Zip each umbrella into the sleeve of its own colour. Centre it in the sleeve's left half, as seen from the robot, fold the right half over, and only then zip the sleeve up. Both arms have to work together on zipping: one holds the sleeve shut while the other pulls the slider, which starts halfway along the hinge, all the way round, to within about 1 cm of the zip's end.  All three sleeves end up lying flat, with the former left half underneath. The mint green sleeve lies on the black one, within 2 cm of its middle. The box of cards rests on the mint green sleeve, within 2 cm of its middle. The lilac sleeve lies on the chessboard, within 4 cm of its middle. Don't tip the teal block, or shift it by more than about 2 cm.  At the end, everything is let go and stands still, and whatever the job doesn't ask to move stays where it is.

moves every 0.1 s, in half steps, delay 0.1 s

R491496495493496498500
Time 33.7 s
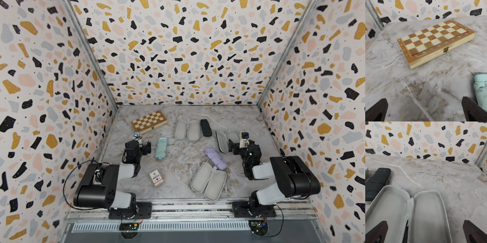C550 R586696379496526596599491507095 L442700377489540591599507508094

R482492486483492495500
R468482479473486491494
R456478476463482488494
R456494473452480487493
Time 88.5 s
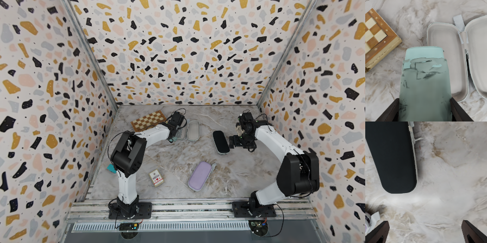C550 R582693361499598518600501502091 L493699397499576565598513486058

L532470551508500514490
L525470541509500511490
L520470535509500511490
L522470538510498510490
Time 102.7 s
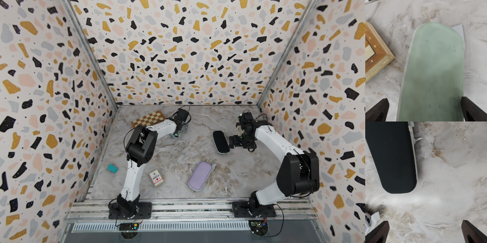C550 R582693361499598518600501502091 L497706411493576564598517490091

L489496506503506495500
L491498505503506495500
L492498506502506493500
L492496503502506496500
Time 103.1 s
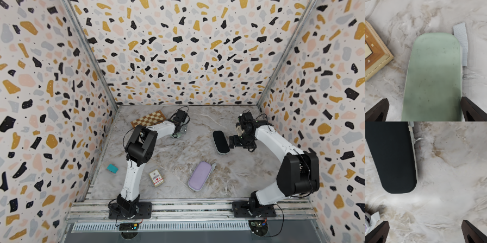C550 R582693361499598518600501502091 L496709411494576565598516490091

L490500503500504497500
L487504503
L486510501
L484510500
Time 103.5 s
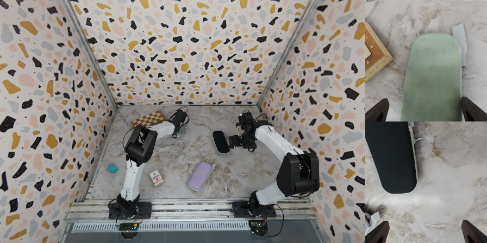C550 R582693361499598518600501502091 L496709412496575566598515490091

L486510498
L485508497497504500500
L485510494496504501500
L485510494496506501500
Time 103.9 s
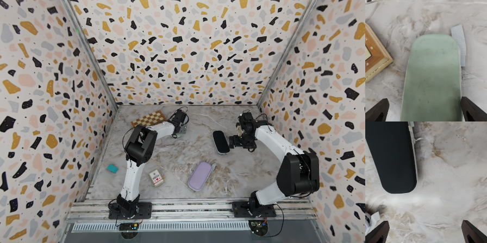C550 R582693361499598518600501502091 L496709413497574568599514490091

L485508494494506502500
L485508494494504502500
L484508492494504502500
L485508491494504502500
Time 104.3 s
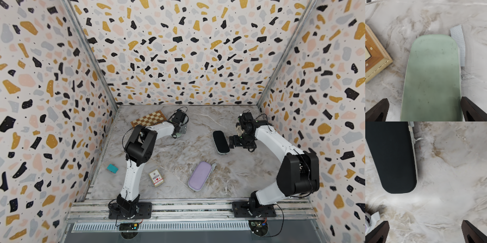C550 R582693361499598518600501502091 L496709413497573568599513490091

L487508493494504502500
L487506493495502504500
L488506494
L491506492
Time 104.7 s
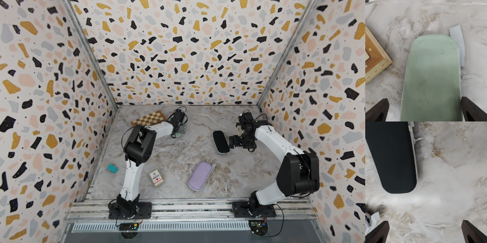C550 R582693361499598518600501502091 L495709413499574568599512488091

L494506492
L494506492
L495506494
L495506494
L495506494
L495506494
L496506495
L499506496
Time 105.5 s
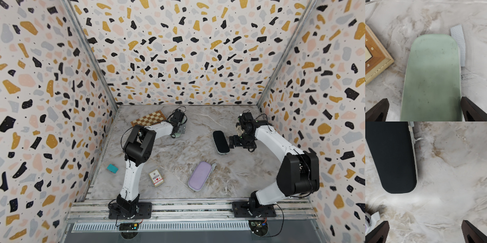C550 R582693361499598518600501502091 L495709413499574567598513488091

L499506496
L505494506
L514482522511500491500
L519476528514500489500
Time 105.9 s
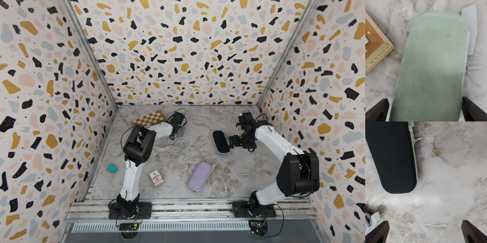C550 R582693361499598518600501502091 L492713408494579561598517487091

L519476528514500489500
L519464528513500490500
L519452524511500491500
L514442517505502491500
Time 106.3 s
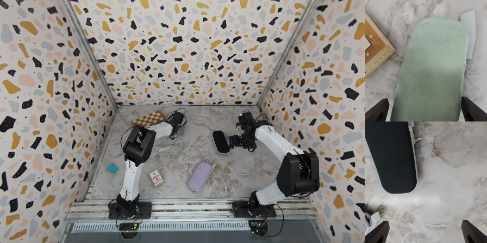C550 R582693361499598518600501502091 L492712409495578563598517487091

L507436509499506493500
L504448502484514492500
L506456498471522489500
L511468494461528490500
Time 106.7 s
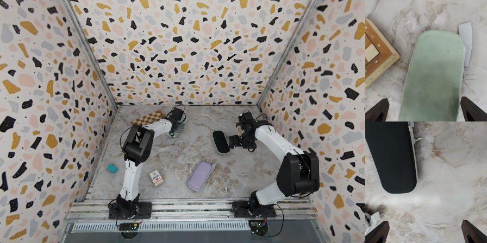C550 R582693361499598518600501502091 L492706412497579561598515486091

L512492483453532491500
L511524469445532495500
L511538456443532496500
L510532454456524496500
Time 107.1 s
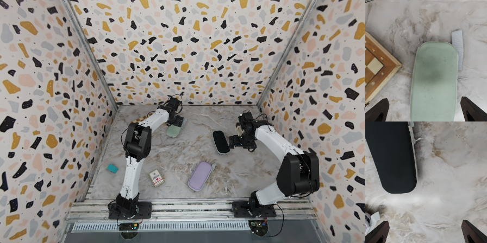C550 R582693361499598518600501502091 L491701416506587548596507474091

L511518459470516498500
L514506466482512496500
L517498479489508496500
L519498488493506495500
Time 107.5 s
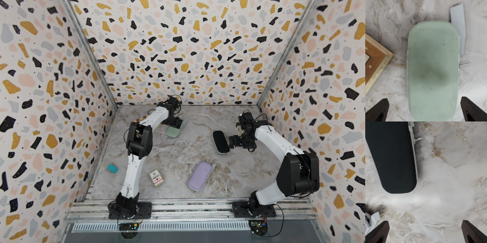C550 R582693361499598518600501502091 L490704412508593536594505468091

L518498491495506494500
L515500493496504495500
L509502495
L506500498
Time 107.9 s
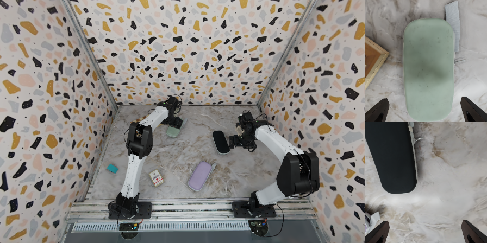C550 R582693361499598518600501502091 L491704410510594533594502466091

hold
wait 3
L503508500
L504518499503502500500
L504530499
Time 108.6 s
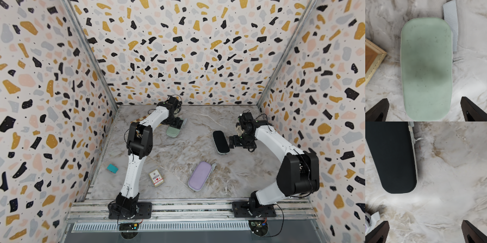C550 R582693361499598518600501502091 L492704410511594533594501465091

L503538498
L502534499
L501528502504502499500
L501522502
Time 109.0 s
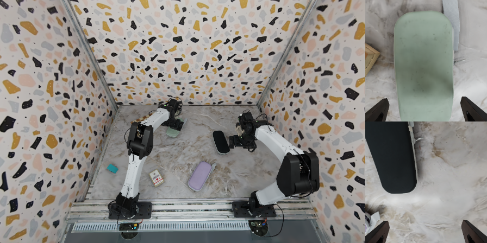C550 R582693361499598518600501502091 L492709410511594533593501465091

L500522500
L500518503
L501522502
L500520500
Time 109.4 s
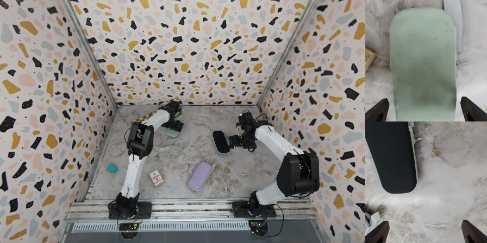C550 R582693361499598518600501502091 L492711410511593534593502464091

L499518498
L498516497
L498516497
L496514495
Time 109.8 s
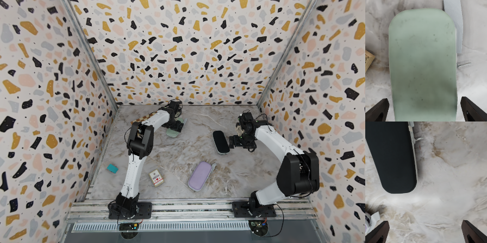C550 R582693361499598518600501502091 L493712410512593535593502464091

L496514495
L498512497
L499504498
hold
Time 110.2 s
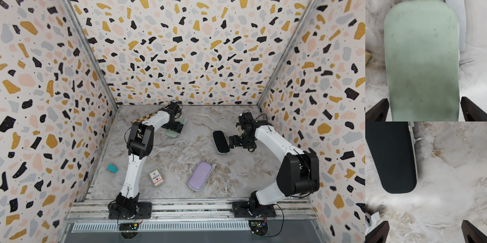C550 R582693361499598518600501502091 L492713410511593534593502464091

hold
hold
hold
L500500500500500500460
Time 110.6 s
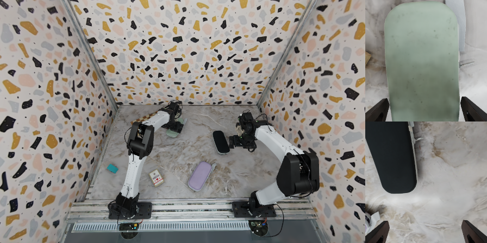C550 R582693361499598518600501502091 L492714410512593534593502464091

L500500500500500500460
L499500498500500500460
L500500500500500500460
L500500500500500500460
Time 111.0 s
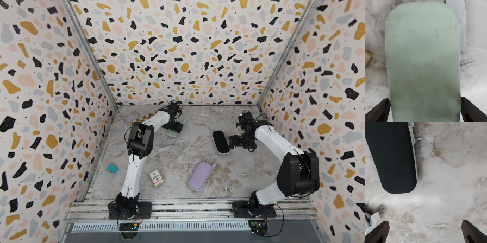C550 R582693361499598518600501502091 L492714410511593534593502464088

L506500488
L511500479
L527500456
L541500435
L554498414496498501490
